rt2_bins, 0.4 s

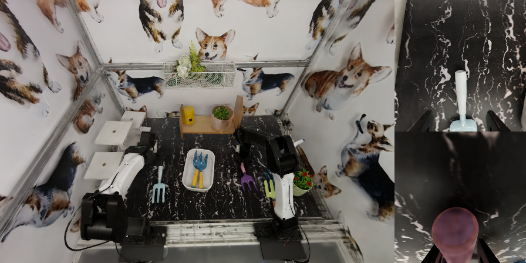R 331 -213 14, -30 -4 -95, 8 -100 2, 38. L 317 273 133, 40 -1 -92, -1 -100 0, 56. Camera -114 66 872, 64 -2 -76, -3 -100 0

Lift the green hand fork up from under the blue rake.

0 128 126 176 130 122 127 146 128 128 128 128 128 128 98
